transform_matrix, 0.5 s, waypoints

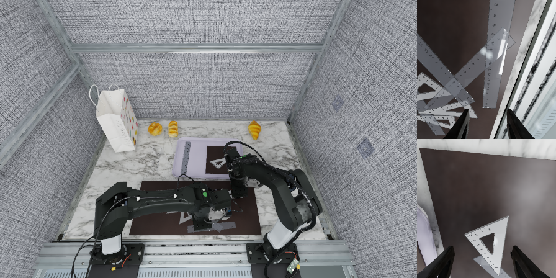R 255 -183 36, 3 2 -100, -100 -6 -3, 69. L 103 -26 73, 0 2 -100, -99 -13 0, 43. Camera -126 -52 876, 64 0 -77, -1 -100 0
right matrix: 0.063 -0.998 0.029 0.255 -0.998 -0.063 0.024 -0.183 -0.023 -0.030 -0.999 0.036; gripper: 0.069
left matrix: 0.134 -0.991 -0.001 0.103 -0.991 -0.134 0.016 -0.026 -0.016 -0.001 -1.000 0.073; gripper: 0.043

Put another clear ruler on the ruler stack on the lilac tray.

right matrix: 0.043 -0.999 0.001 0.254 -0.999 -0.043 0.002 -0.187 -0.002 -0.001 -1.000 0.023; gripper: 0.070
left matrix: 0.072 -0.997 -0.001 0.095 -0.997 -0.072 -0.001 -0.027 0.001 0.001 -1.000 0.024; gripper: 0.044
